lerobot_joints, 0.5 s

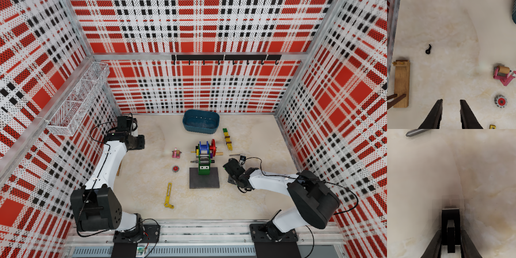R joints 38 86 35 -20 24 50, 260 -188 20, 49 -13 -86, -26 -96 -1, 20. L joints 5 82 71 -47 0 0, 364 329 194, 53 5 -85, 8 -100 -1, 22. Camera -125 52 895, 64 0 -77, -1 -100 0
{"right_j1.pos": 38.2, "right_j2.pos": 86.3, "right_j3.pos": 35.4, "right_j4.pos": -20.3, "right_j5.pos": 24.2, "right_j6.pos": 49.9, "right_grip.pos": 22, "left_j1.pos": 4.5, "left_j2.pos": 82.2, "left_j3.pos": 71.5, "left_j4.pos": -47.3, "left_j5.pos": -0.1, "left_j6.pos": -0.2, "left_grip.pos": 24}

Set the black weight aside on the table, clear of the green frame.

{"right_j1.pos": 38.2, "right_j2.pos": 87.7, "right_j3.pos": 35.0, "right_j4.pos": -18.8, "right_j5.pos": 24.0, "right_j6.pos": 49.7, "right_grip.pos": 8, "left_j1.pos": 4.5, "left_j2.pos": 82.2, "left_j3.pos": 71.5, "left_j4.pos": -47.3, "left_j5.pos": -0.1, "left_j6.pos": -0.2, "left_grip.pos": 25}
